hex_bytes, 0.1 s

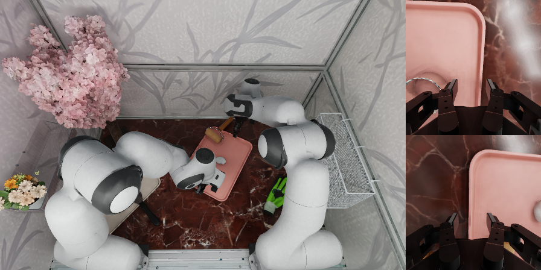R 201 1073 701, -10 97 -21, -44 -23 -87, 45. L 17 1079 390, 0 100 1, -45 1 -89, 45. Camera 1124, 1 84 54, 100 -1 0

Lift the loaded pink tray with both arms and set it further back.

82383A74180080080064D7DE80973D80080080063B
